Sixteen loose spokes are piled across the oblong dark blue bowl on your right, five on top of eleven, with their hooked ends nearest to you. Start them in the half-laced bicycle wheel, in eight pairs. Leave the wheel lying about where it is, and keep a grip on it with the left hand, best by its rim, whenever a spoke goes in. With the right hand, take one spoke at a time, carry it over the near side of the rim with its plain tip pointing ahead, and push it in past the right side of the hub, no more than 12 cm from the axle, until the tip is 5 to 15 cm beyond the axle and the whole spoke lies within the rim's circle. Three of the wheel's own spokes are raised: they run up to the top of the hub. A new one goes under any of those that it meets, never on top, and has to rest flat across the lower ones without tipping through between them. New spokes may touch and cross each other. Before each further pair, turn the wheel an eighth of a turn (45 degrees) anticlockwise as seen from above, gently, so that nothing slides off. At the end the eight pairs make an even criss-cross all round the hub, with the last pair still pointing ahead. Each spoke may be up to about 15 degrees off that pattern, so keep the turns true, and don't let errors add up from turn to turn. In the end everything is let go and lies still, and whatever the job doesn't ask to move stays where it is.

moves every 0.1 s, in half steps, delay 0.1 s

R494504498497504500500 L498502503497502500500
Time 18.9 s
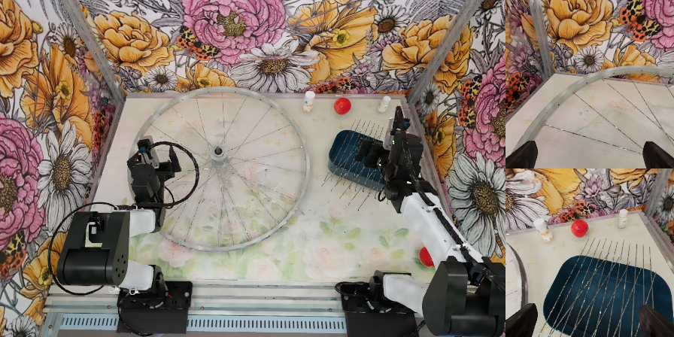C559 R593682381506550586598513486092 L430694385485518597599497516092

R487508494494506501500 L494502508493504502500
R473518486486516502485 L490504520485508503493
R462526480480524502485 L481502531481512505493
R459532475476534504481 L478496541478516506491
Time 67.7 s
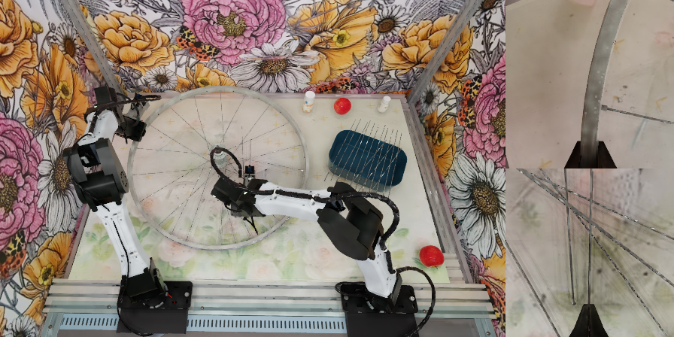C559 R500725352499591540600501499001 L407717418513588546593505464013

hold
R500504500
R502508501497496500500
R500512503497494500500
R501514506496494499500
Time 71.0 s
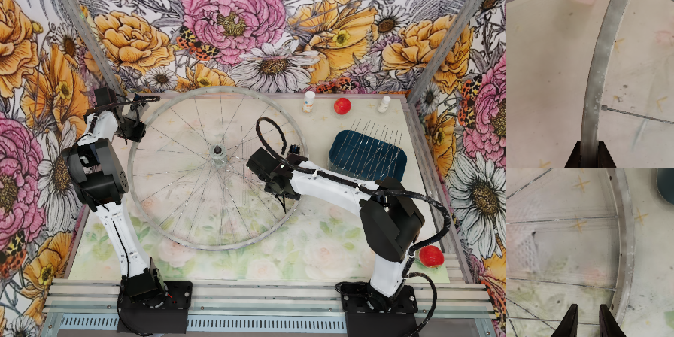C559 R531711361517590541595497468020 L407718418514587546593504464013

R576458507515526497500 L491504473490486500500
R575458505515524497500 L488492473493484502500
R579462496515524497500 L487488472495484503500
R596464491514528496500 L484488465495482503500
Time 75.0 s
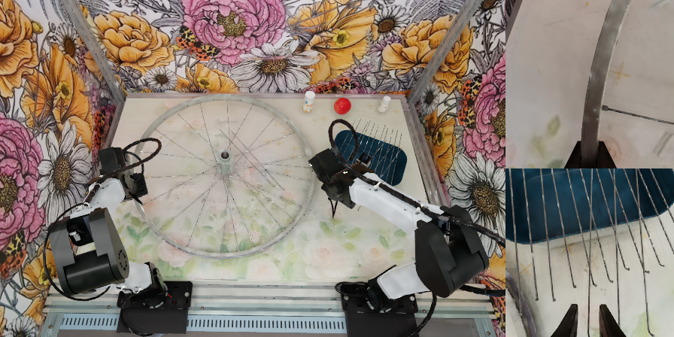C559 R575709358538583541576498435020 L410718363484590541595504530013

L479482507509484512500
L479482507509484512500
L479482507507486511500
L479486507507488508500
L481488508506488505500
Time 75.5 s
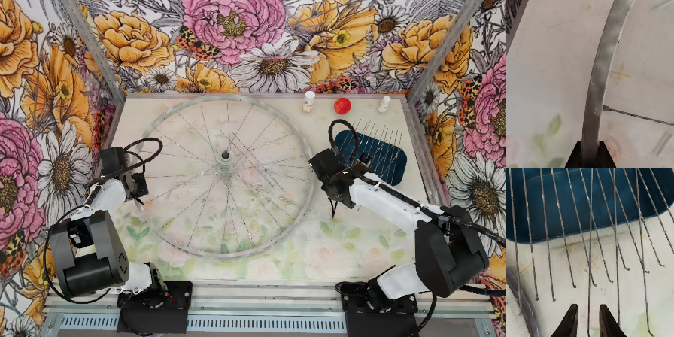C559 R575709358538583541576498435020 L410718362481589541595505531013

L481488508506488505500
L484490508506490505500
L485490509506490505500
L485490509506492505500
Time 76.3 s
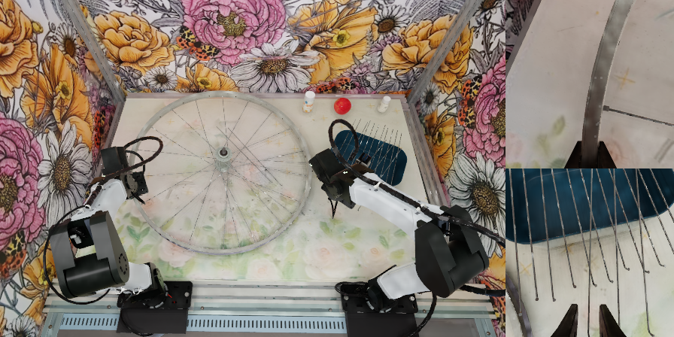C559 R575709358538583541576498435020 L408717363478588542593507536013

L496496505
L496496505
L496496505
L496496505
L498496506
L499496504
L501496506
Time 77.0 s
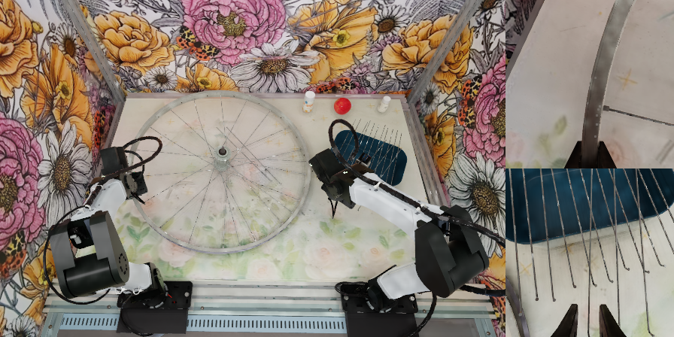C559 R575709357538583541576498435020 L408717363477588542593507536013

L501496506
L501496506
R497506500 L501496506
R497512500 L501496506
R498516499 L500496503
R500518500 L500498503
R500518503
R499518504
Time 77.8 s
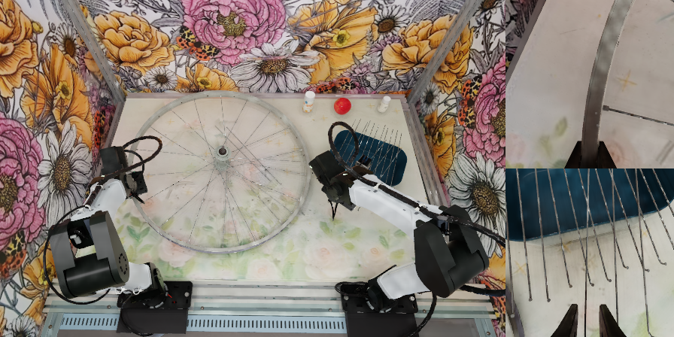C559 R575710357538583541576497435020 L408716363477588542593507536013

R498518503
R498518503
R498518503
R498520503
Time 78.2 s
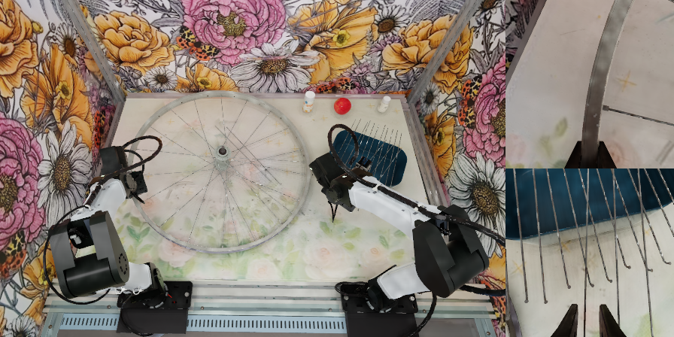C559 R575712357538583541576498435020 L408716363477588542593507536013

R498518503
R499516502
R499514502
R499512502
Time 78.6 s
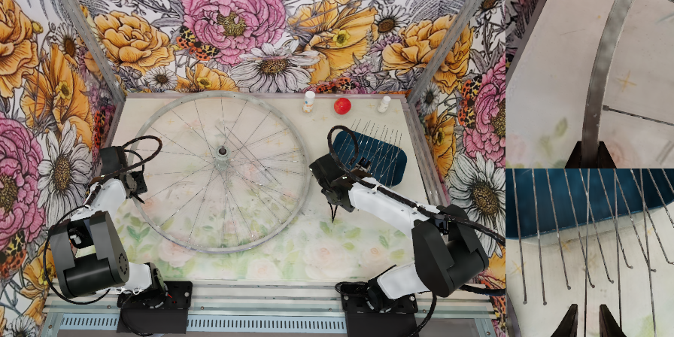C559 R575713357537583542576499435020 L408716363477588542593507536013

R499512502497500498495
R499512502497502498495
R499510502497502498492
R500504503498500499493
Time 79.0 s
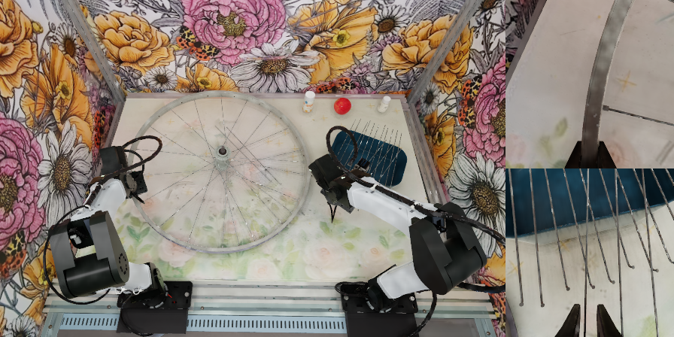C559 R575714357538583540575497434015 L408716363477588542593507536013

R499498504500500500494
R499496504502500501495
R498496503502500501495
R498496503
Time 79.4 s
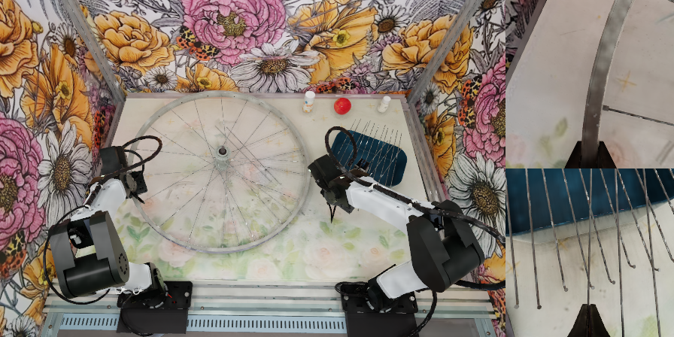C559 R575715356538583540575497434002 L408716363477588542593507536013

R498496503
R499496504
R499496504
R498484503
R498472503
R487454490
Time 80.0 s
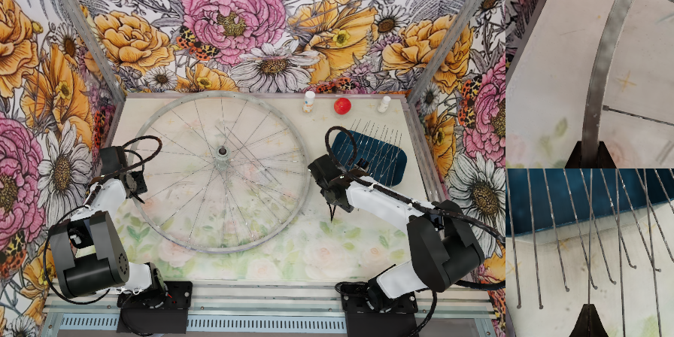C559 R575714357538583540575498434001 L408716363477588542593507536013

R480442474
R470432451
R461430436
R481452447498504496500
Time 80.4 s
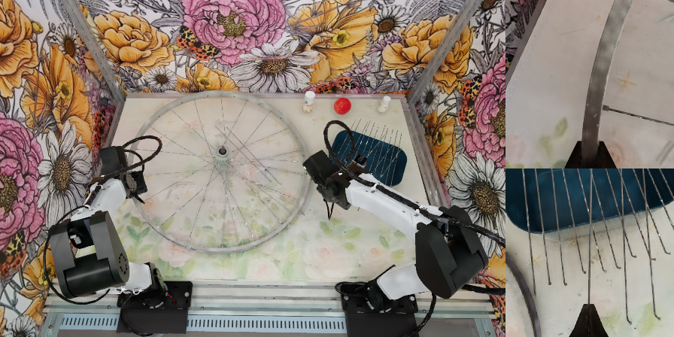C559 R569706355535583542577500436001 L408716363477588542593507536013

R504474462498506493500
R523490477497508490500
R524492486499506492500
R519490492501504493500
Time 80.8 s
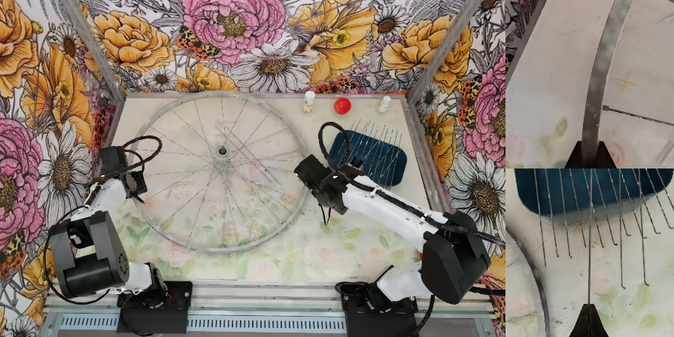C559 R565702350535584541577500436001 L408716363477588542593507535013

R517490495502504494500
R514490496502502494500
R510492497
R506494499
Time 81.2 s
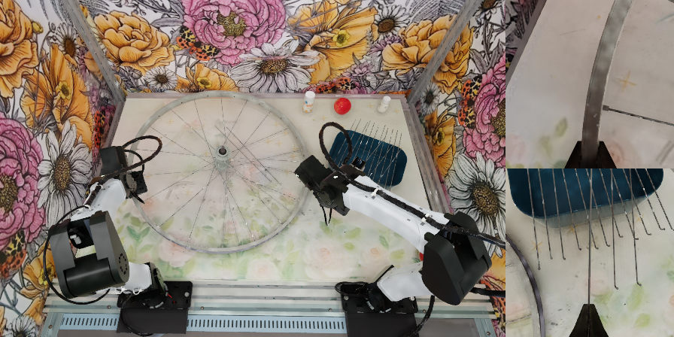C559 R567702350537583541576498435001 L408716363477588542593507535013

hold
hold
hold
hold
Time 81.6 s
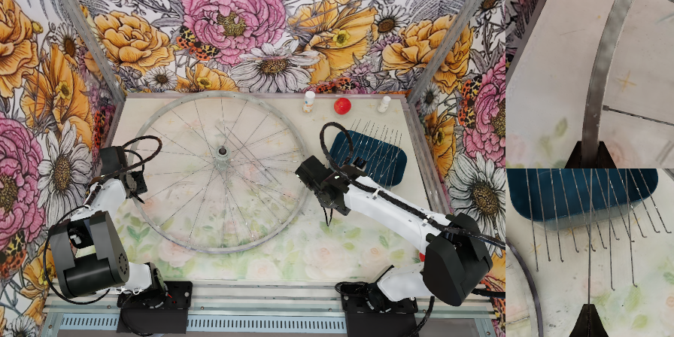C559 R568701349538583541576497435001 L408716363477588542593507535013

R483504489500494503500
R468506480499486504500
R446510465499476504500
R431518451498470506500
R428524443495468506500
R428526443495470506500
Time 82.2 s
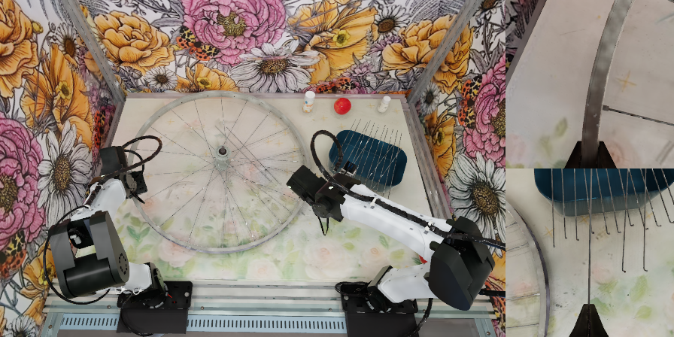C559 R560701345532583546583499445001 L408716363477588542593507536013

R426526442495470509500
R425526441495470509500
R426528439494470511500
R424526438494470511500
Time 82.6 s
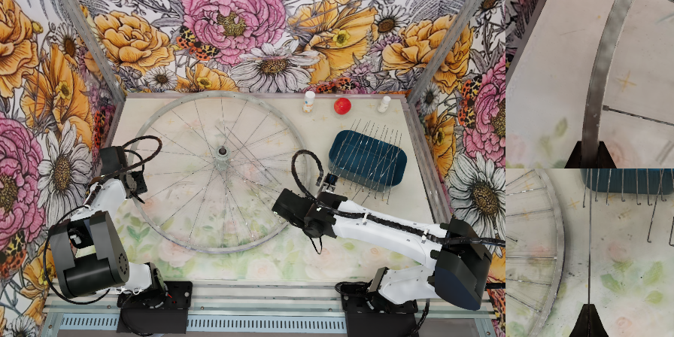C559 R548702336521583552592500461001 L408716363477588542593507536013

R425528436493470509500
R446526450492478507500
R447530451491480505500
R442532444491478505500
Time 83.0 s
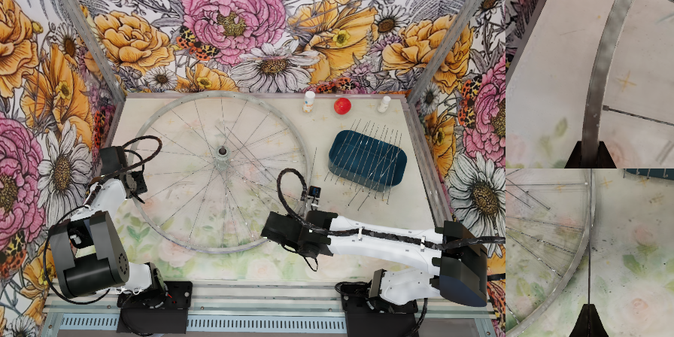C559 R537703328509583555597505476001 L408716363477588542593507536013

R429536434491472505500
R440530443491476505500
R441526446492480504500
R438520443492482504500
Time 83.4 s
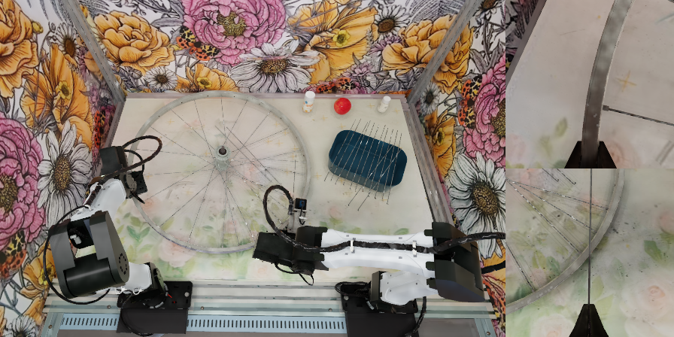C559 R529705321501584554599506489001 L408716363477588542593507536013

R425518433492478504500
R435512444493484505500
R438512443493490505500
R437514441493496502500
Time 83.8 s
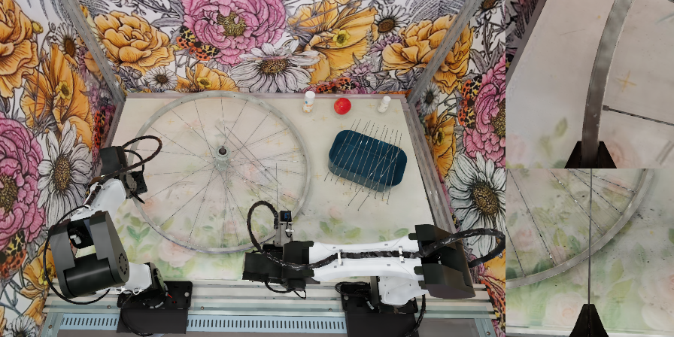C559 R520706312494584554600507499001 L408716363477588542593507536013

R432514431493496502500
R451514446493498499500
R460526448494502498500
R459538445495504493500
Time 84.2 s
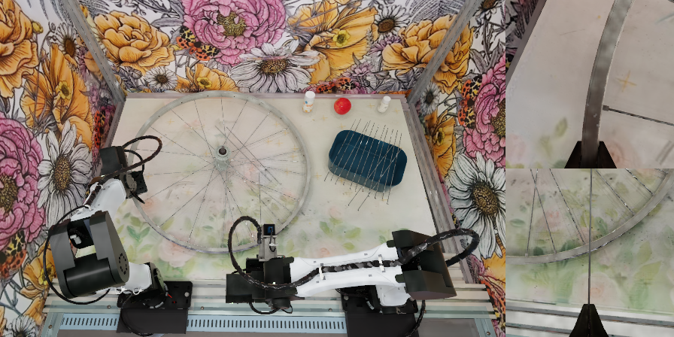C559 R509706304490584553599511502001 L408716363477588542593507536013

R449548435495502493500
R464542449497500495500
R475542470
R477546484498504496500
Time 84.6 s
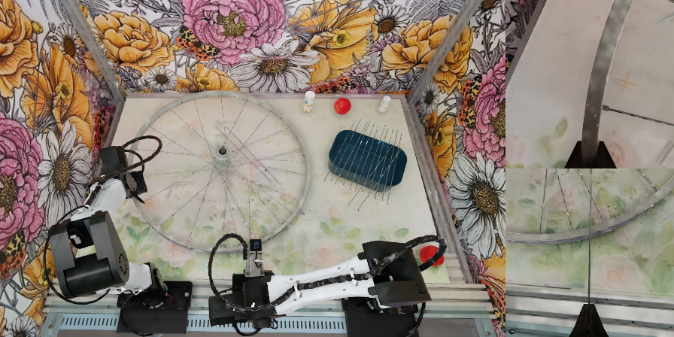C559 R502710296490585552599510503001 L408716363477588542593507536013

R475546509
R480542532
R489526560
R495520580
